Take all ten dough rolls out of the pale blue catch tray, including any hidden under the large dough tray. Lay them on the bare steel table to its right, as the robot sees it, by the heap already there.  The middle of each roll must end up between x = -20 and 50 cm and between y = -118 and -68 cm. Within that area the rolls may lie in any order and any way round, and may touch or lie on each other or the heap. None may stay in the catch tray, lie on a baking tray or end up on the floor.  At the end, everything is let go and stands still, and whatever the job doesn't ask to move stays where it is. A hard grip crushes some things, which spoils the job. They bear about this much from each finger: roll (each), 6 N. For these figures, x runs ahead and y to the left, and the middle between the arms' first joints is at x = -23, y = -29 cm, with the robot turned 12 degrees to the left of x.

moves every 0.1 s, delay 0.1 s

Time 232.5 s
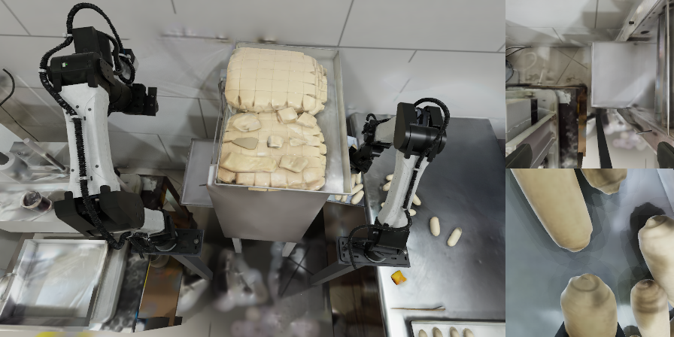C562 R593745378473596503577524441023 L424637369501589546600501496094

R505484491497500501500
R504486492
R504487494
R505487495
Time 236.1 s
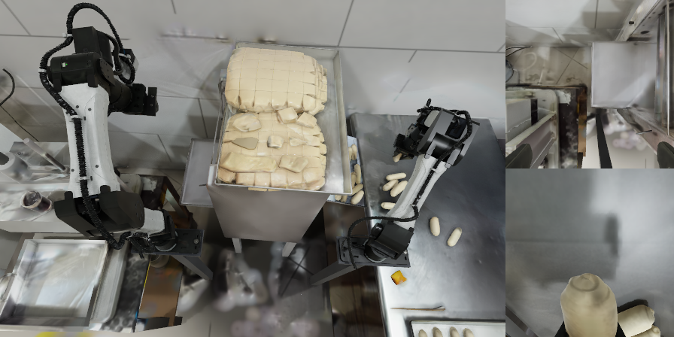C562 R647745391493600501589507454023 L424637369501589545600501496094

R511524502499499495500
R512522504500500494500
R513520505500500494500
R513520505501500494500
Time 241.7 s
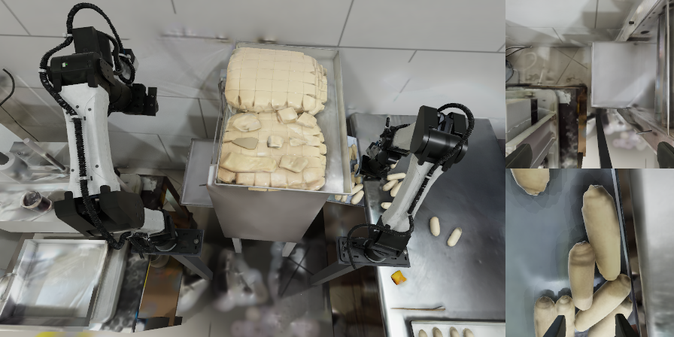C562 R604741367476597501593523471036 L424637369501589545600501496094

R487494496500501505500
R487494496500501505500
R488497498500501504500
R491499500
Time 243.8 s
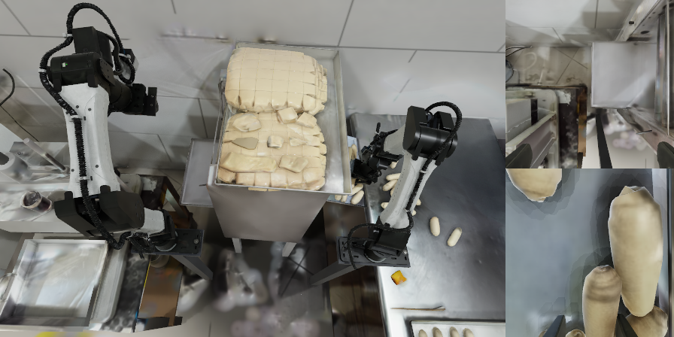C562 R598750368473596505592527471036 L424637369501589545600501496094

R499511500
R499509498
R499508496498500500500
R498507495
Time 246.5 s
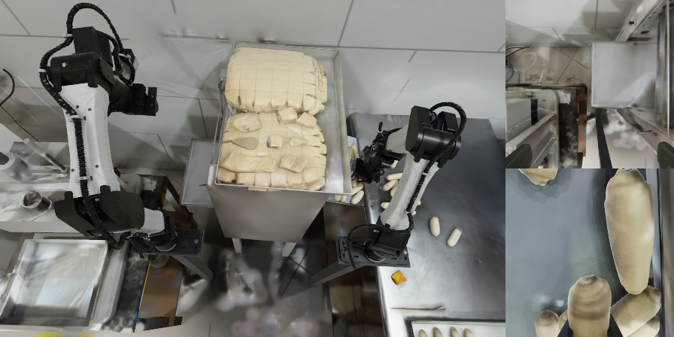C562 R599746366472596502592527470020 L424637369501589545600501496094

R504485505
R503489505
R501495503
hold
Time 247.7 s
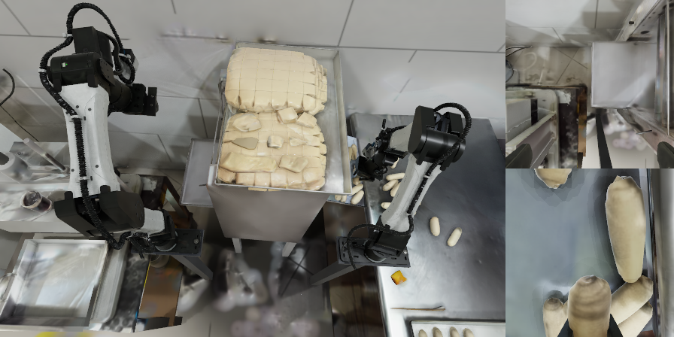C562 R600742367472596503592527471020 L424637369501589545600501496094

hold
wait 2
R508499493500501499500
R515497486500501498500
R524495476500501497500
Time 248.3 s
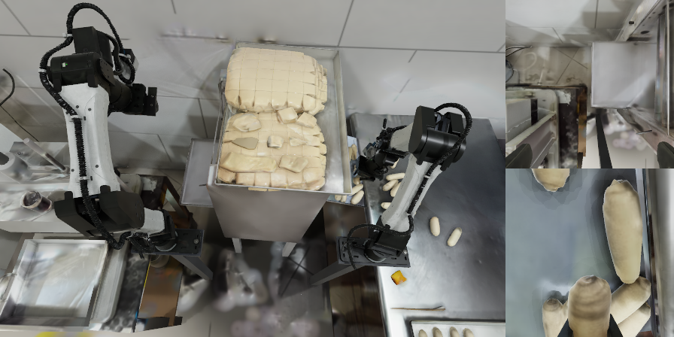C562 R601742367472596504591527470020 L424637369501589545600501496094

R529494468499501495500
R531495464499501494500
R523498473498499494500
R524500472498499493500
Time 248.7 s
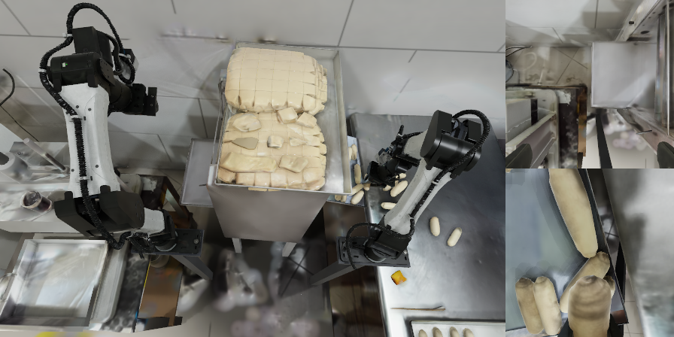C562 R609739359474596506590527466020 L424637369501589545600501496094

R527502470498499492500
R531501462497500491500
R529502470498500491500
R529503472498499490500
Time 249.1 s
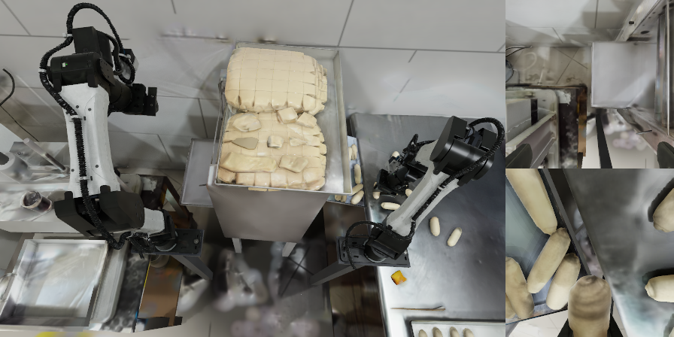C562 R617739349477597505590523462020 L424637369501589545600501496094

R530504471498499490500
R533504466498499490500
R530504471498500490500
R530503472498499490500
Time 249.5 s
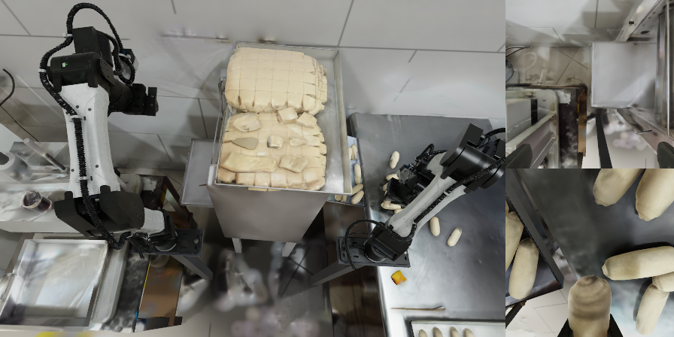C562 R625739341482598505589518459020 L424637369501589545600501496094

R530504471498498490500
R533504466497499490500
R527504472497499491500
R527506472497498491500
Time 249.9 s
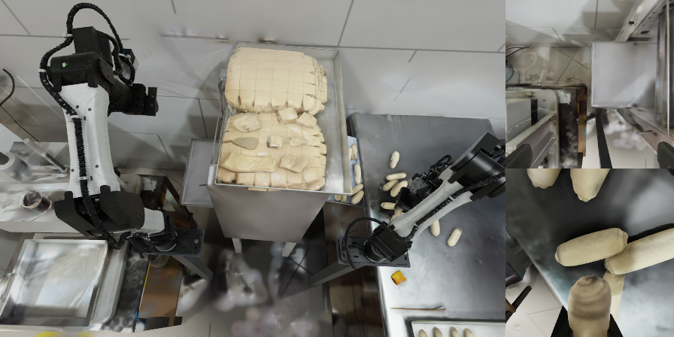C562 R634739332488599505589513456020 L424637369501589545600501496094

R528509471497498491500
R526510471497498492500
R523519472496499493500
R516526477495498495500
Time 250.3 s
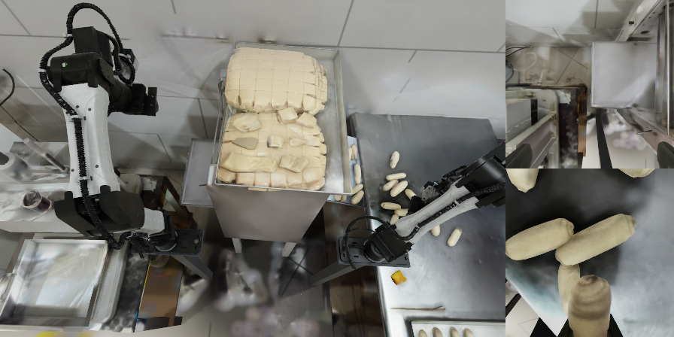C562 R643740325495600506588507454020 L424637369501589545600501496094

R509530480495498496500
R506529484495498497500
R506525490496498496500
R504523492496498497500
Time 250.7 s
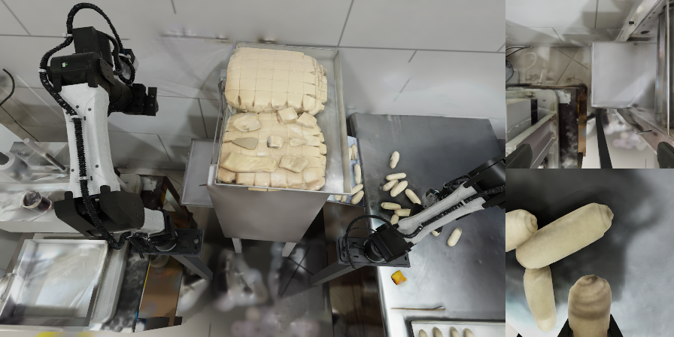C562 R646746321496600505589505454020 L424637369501589545600501496094

R503521493496499497500
R504517494497499497500
R504516494497499497500
R504516494497499497500
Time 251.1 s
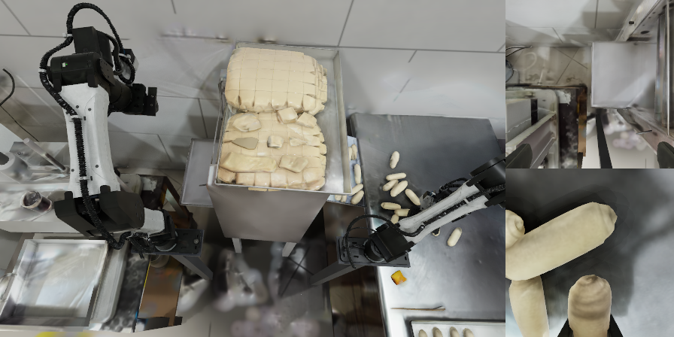C562 R646750321497600505589505455020 L424637369501589545600501496094

R502517494496500498500
R501515494496500498500
R501512493496500498500
R501509493496500498500
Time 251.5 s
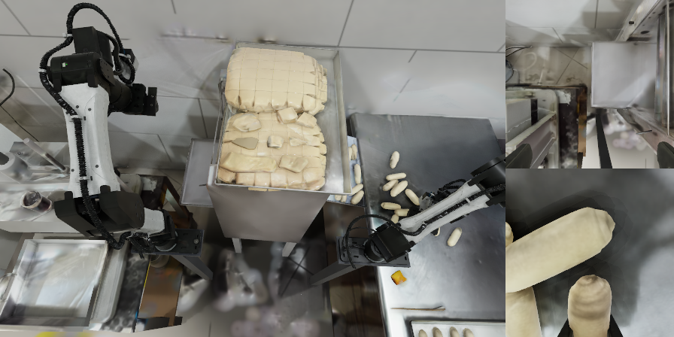C562 R647753321497600505589505455020 L424637369501589545600501496094

R500509493496500498500
R499509493496500499500
R499510493496500499516
R498509493496500499516
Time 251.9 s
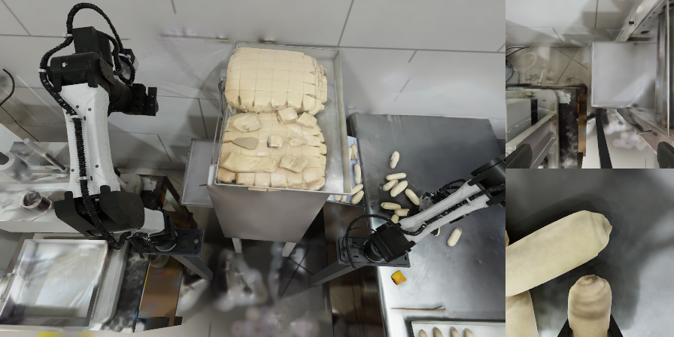C562 R647754321498600504589504455024 L424637369501589545600501496094

R500506496498500499509
R501503498
R499503498
R498503497
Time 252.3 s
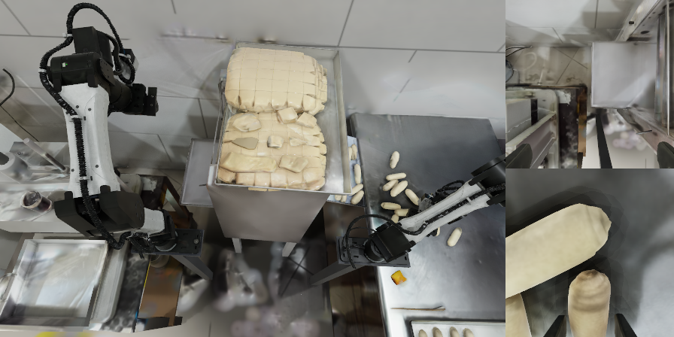C562 R647755320499600503589502455035 L424637369501589545600501496094

R498503497
R498502497
R498502497
R498501498
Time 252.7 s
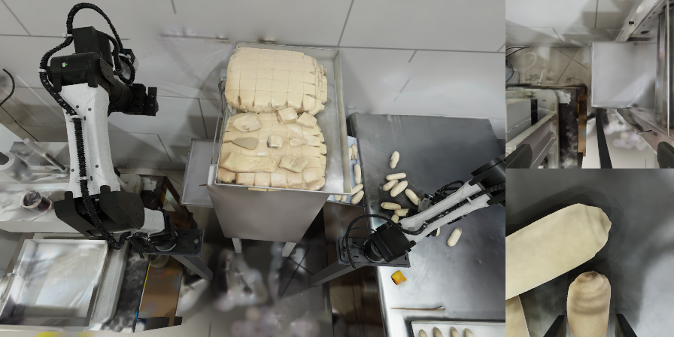C562 R647755320499600503589502455035 L424637369501589545600501496094

R498501498
R498500499
R498500499
R498500499
R498500499
R498500499
R498500499
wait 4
R500491500
R500482500
R495463504499502502500
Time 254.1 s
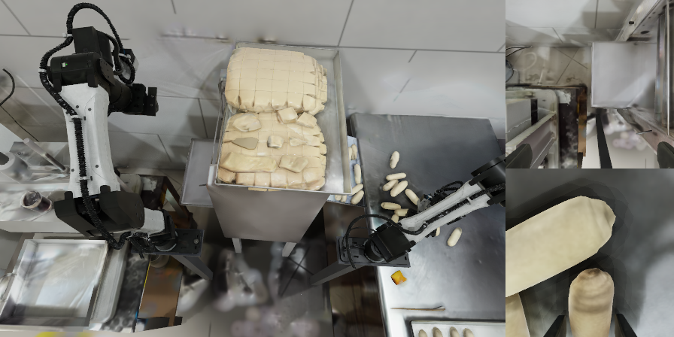C562 R646755319498600502589503455035 L424637369501589545600501496094

R491446509499504503500
R481448516499507505500
R465460519498509509500
R453474518497510513500
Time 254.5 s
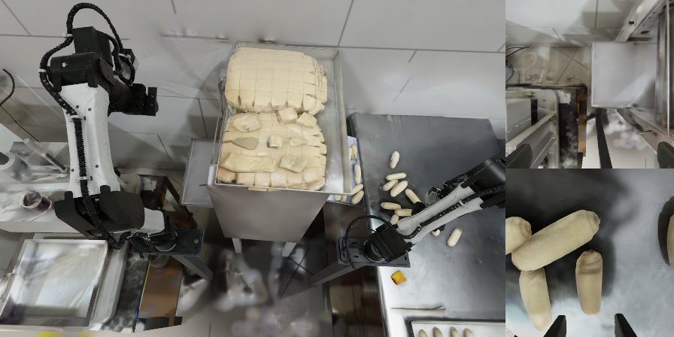C562 R647742323501600503588501452035 L424637369501589545600501496094

R448483518497512514500
R450485522498514513500
R451487526499515512500
R452487527500515512500
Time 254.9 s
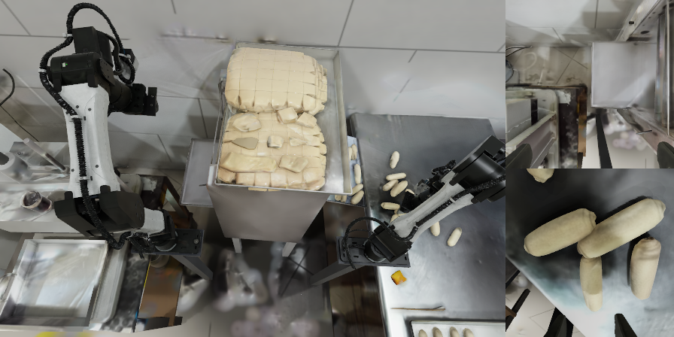C562 R634739329491600499584507447035 L424637369501589545600501496094

R453487528500516512500
R454487528501516512500
R454488529501516511500
R457489529501515510500
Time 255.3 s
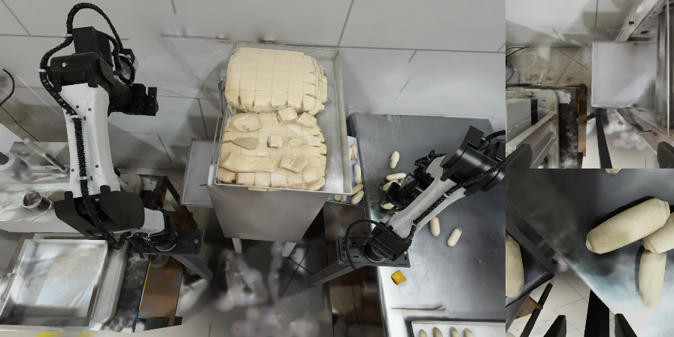C562 R621739337483599499578513439035 L424637369501589545600501496094

R462490527501513509500
R468494523500511508500
R473497520501510507500
R477500518501508506500
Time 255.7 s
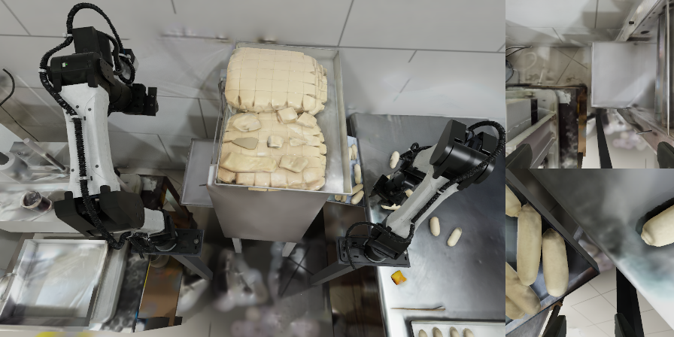C562 R611738343478597500572517433035 L424637369501589545600501496094

R481502515501507506500
R486504514502505505500
R490505514502504504500
R492505514503503503500
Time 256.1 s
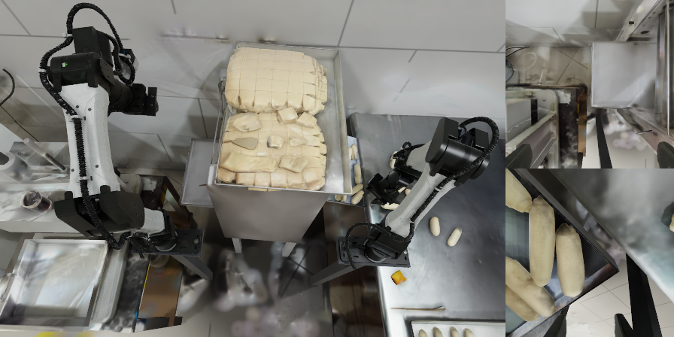C562 R607740344475597500568518429035 L424637369501589545600501496094

R493504513503502503500
R494500514504502502500
R495499513504502502500
R495498512503501502500
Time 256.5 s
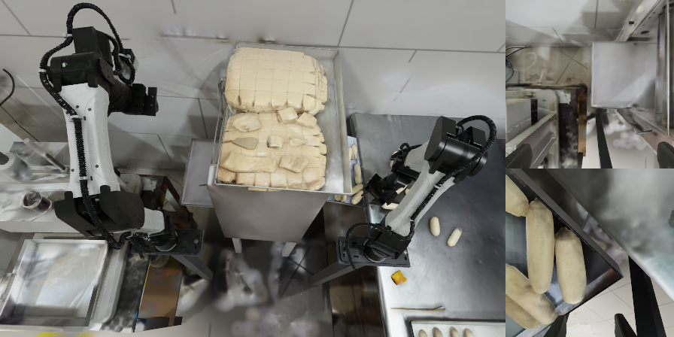C562 R606742344474597500567518428035 L424637369501589545600501496094

R494497510503501503500
R494497509502501503500
R494497509502501503500
R495500509502501502500
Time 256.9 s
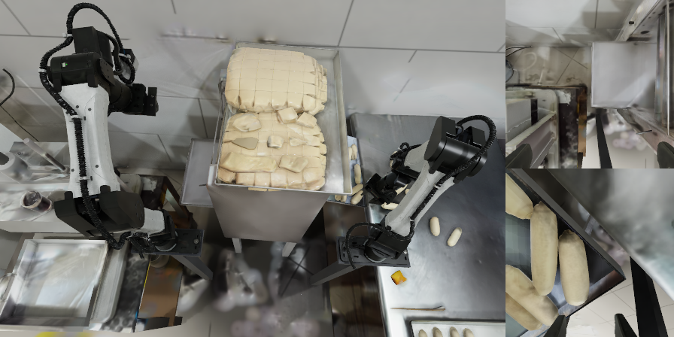C562 R606742345474597501567519428035 L424637369501589545600501496094

R496504507
R497506504
R498505502
R499502503
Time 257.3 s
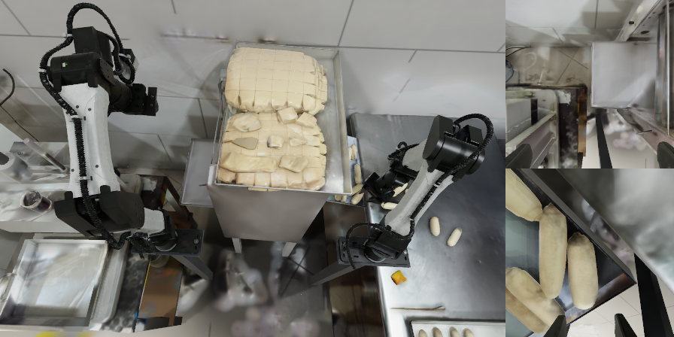C562 R604743347473596502566520428035 L424637369501589545600501496094

R500501503
hold
hold
hold
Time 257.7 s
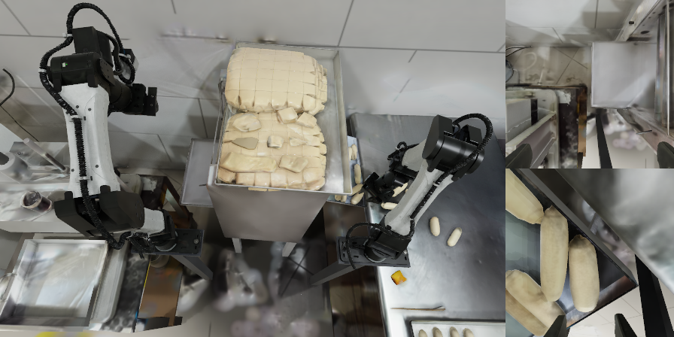C562 R604743347473596503566521428035 L424637369501589545600501496094

hold
R499505503501499500500
R499510506503498499500
R499514505503498499500
R499515505503498499500
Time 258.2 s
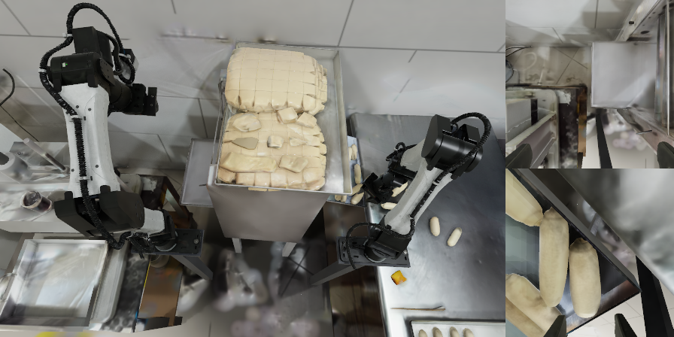C562 R604745347473596503566521428036 L424637369501589545600501496094

R498515504
R497515504
R497513503
R498512504
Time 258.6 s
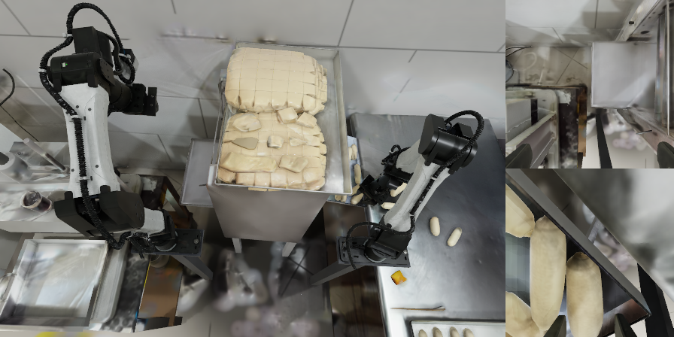C562 R603750348473596503568521430036 L424637369501589545600501496094

R499510504
R499509503
R500507503
R500506504
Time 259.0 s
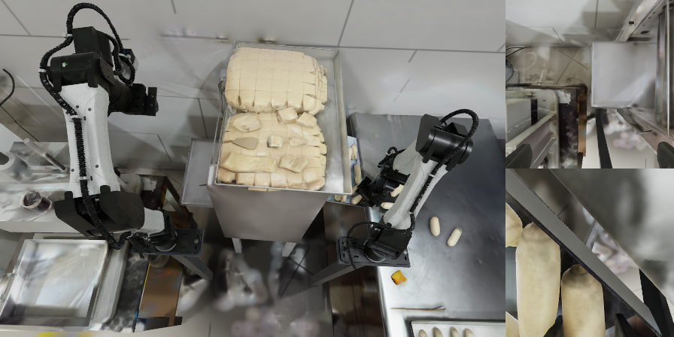C562 R602753348473596503568522430036 L424637369501589545600501496094

R499503502
R499501499500500500500
hold
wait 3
R499501499500499500487
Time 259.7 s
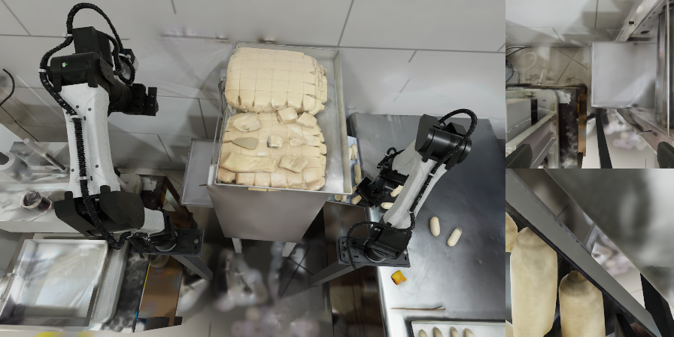C562 R602754348473596504567522429036 L424637369501589545600501496094

R499501499500499500487
R499501499500499500492
R501501497
R501501498
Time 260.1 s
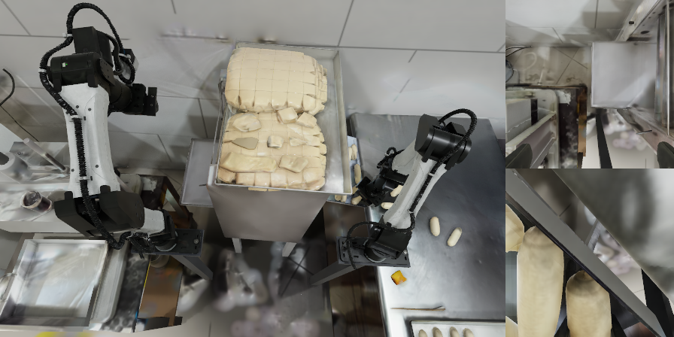C562 R601754348472596504568523430024 L424637369501589545600501496094

R501501498
R501501498
R501501498
R502497497
R503494497
R505484497
R508474497
R509466497
R510462496
R508472492
R504483488496500501500
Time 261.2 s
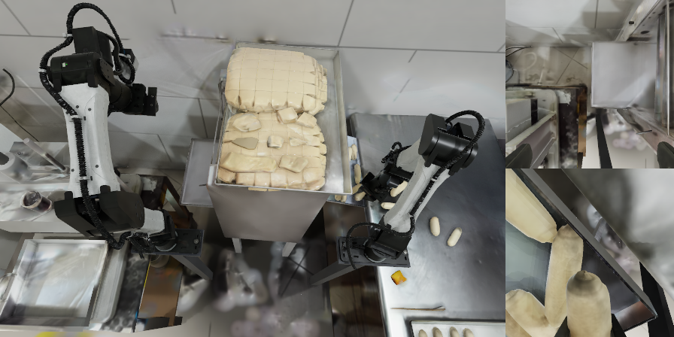C562 R603747351473596507568524431024 L424637369501589545600501496094

R501490488495500501500
R501491491496500500500
R502491493
R503491494
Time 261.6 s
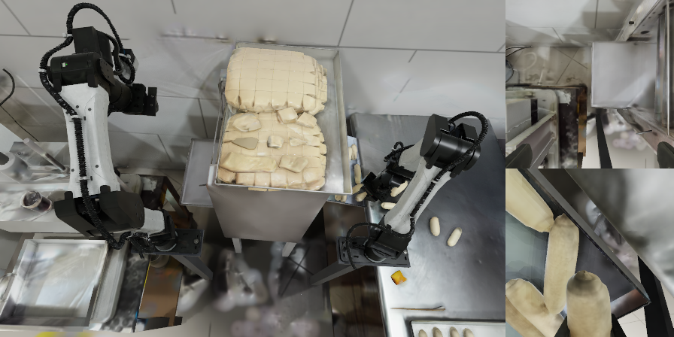C562 R603746349472596505568523430024 L424637369501589545600501496094

R503492496
R503494498
R502498498
R501500498
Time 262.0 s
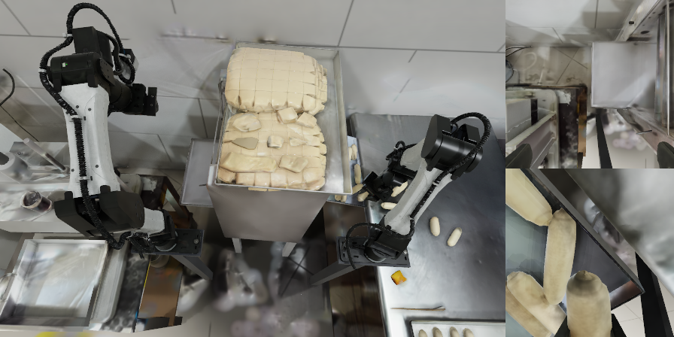C562 R604744348473596503568522430024 L424637369501589545600501496094

hold
hold
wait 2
R508498504
R516496507501499499500
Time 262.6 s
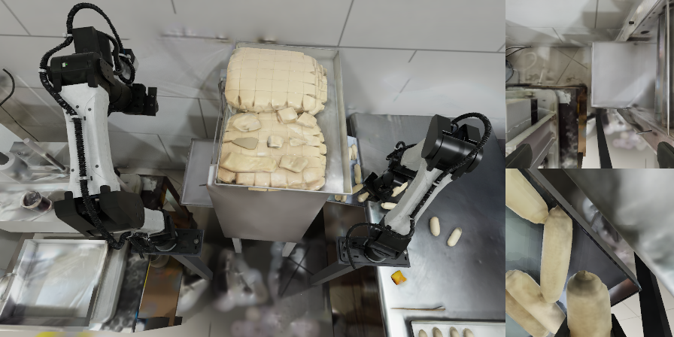C562 R604743347473596503568521430024 L424637369501589545600501496094

R529493513501497498500
R537491518501495496500
R536492517500494496500
R535495512499493496500
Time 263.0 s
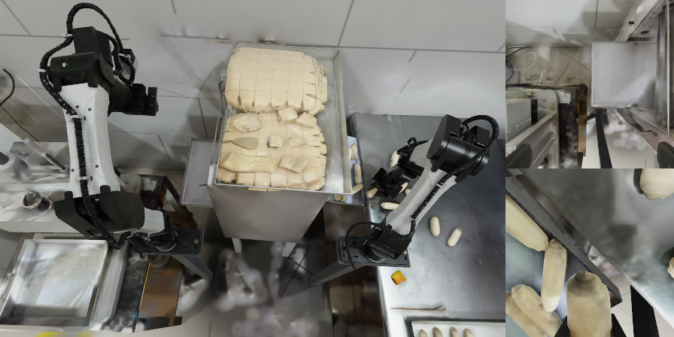C562 R614740352476597505569521431024 L424637369501589545600501496094

R533499508497492497500
R535502507496491497500
R537506508495491497500
R537508508496490496500
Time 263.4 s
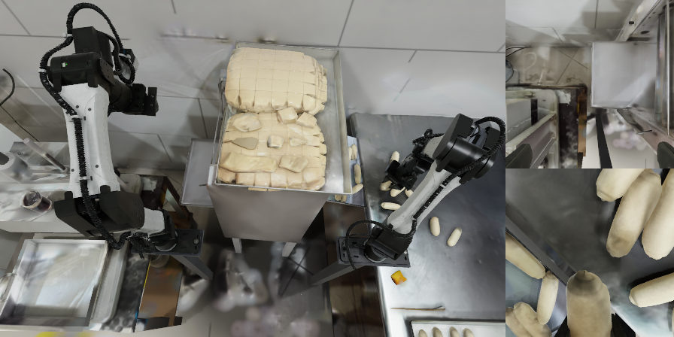C562 R627737358481598506574518435024 L424637369501589545600501496094

R536509508496490496500
R536510508496490496500
R537511510496490496500
R538511511496491495500
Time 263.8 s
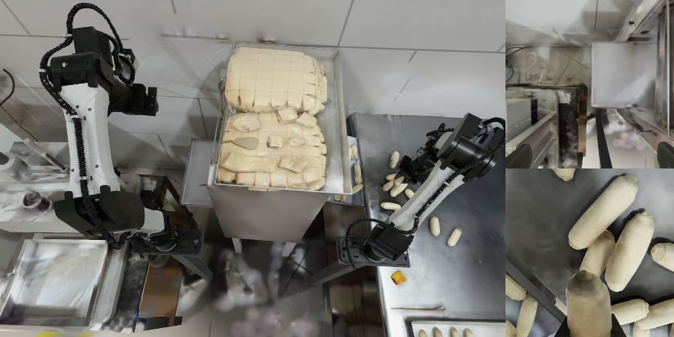C562 R640737363487599505580513441024 L424637369501589545600501496094

R538512510496491495500
R538513510496491496500
R534513509497492497500
R533519508497493497500
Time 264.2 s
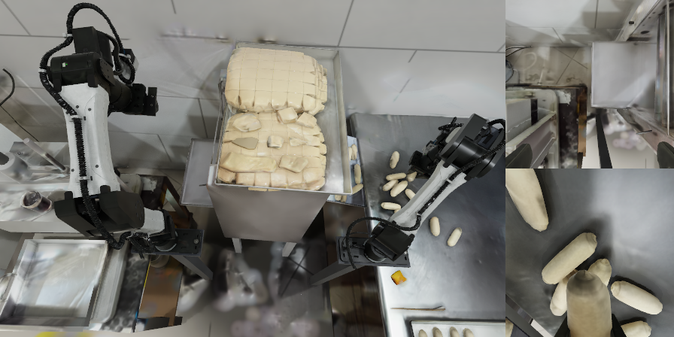C562 R654737368494600504585507448024 L424637369501589545600501496094

R531524507497493498500
R523524506497495499500
R515529503497496499500
R509531501497496499500
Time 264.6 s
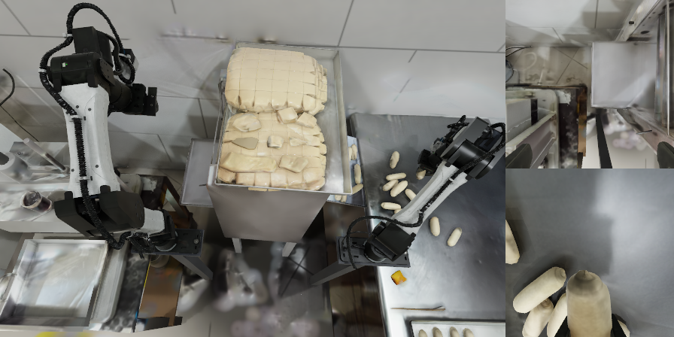C562 R664740371497600503588504452024 L424637369501589545600501496094

R508532502497497499500
R506532502
R505529503
R505525503
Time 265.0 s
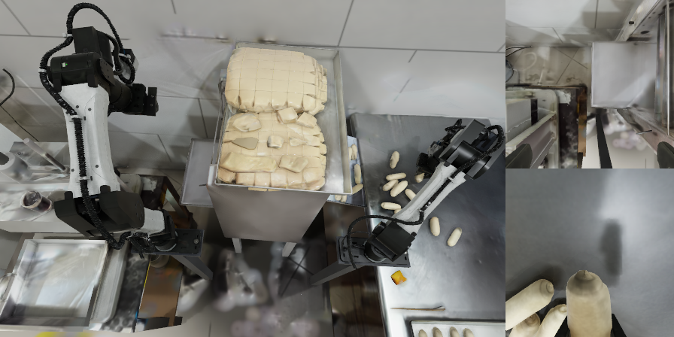C562 R665746371497600500589503455024 L424637369501589545600501496094

R506524505
R507520506
R507521507502500498500
R508521507503500498500
